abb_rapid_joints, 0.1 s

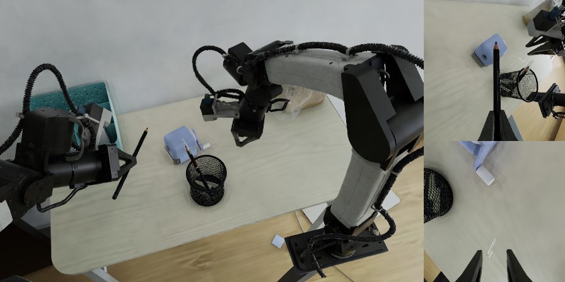R joints 20 101 69 -57 -12 -44, 282 -169 73, -5 20 -98, 90 -41 -13, 28. L joints -33 63 41 -24 22 -28, 226 90 162, 33 -66 -67, -35 -75 57, 6. Camera -122 2 740, 52 -13 -84, -23 -97 0
T_ROB_R: MoveAbsJ [20.3,100.6,68.7,-56.9,-11.6,-44.2], vmax, fine, tool0;
T_ROB_R: g_MoveTo 27.9;
T_ROB_L: MoveAbsJ [-32.6,63.0,41.1,-24.3,22.3,-27.8], vmax, fine, tool0;
T_ROB_L: g_MoveTo 6.3;

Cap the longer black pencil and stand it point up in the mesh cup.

T_ROB_R: MoveAbsJ [24.3,96.8,59.4,-52.7,-0.5,-22.2], vmax, fine, tool0;
T_ROB_R: g_MoveTo 26.7;
T_ROB_L: MoveAbsJ [-33.1,61.6,39.5,-21.4,20.0,-30.6], vmax, fine, tool0;
T_ROB_L: g_MoveTo 0.0;
